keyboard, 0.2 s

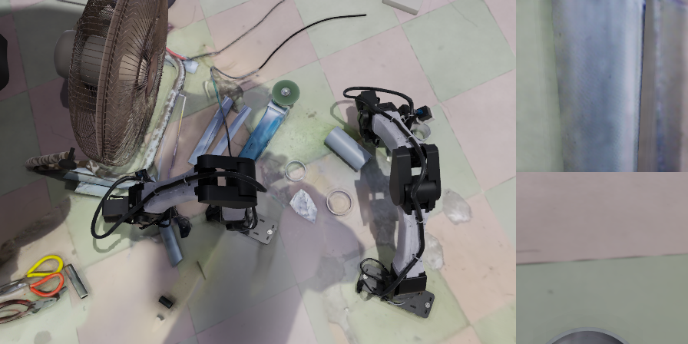R 464 1192 476, 92 37 9, 13 -9 -99, 91. L -278 1218 246, -5 99 16, 93 -1 37, 58. Camera 1258, 0 96 29, 100 0 0

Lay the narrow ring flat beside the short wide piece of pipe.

R> a32 r14 s4 k5 q4 j6 L> x1
